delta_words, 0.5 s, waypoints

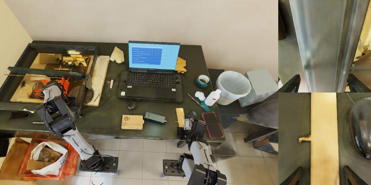R 274 899 288, -2 83 55, 100 0 2, 71. L -441 861 403, 0 100 -1, 5 1 100, 81. Camera 913, 0 85 53, 100 0 0

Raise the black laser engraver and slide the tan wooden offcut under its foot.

R down 3 near 6 tipnear 1 ccw 1 tipright 1 close 5 L tipaway 0 close 5
